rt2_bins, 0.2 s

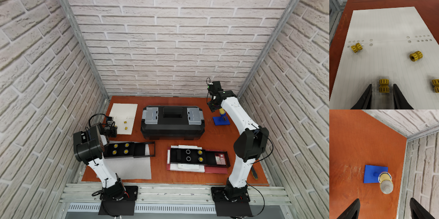R 473 -291 222, 49 -40 -77, 17 -83 54, 67. L 415 432 23, 82 -8 -56, -10 -99 0, 29. Camera -118 60 895, 63 0 -78, 1 -100 1

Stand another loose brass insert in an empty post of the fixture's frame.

0 128 128 128 128 128 128 74 128 128 127 128 128 128 174
